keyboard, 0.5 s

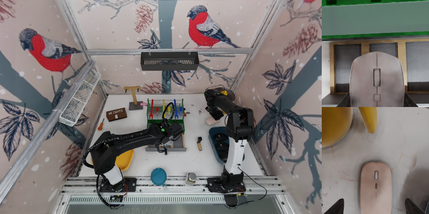R 397 773 590, 43 89 17, 40 -1 -92, 77. L 9 736 379, 0 89 45, 100 3 -5, 59. Camera 848, -1 75 66, 100 1 0

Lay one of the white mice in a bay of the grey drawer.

L> a1 f12 x10
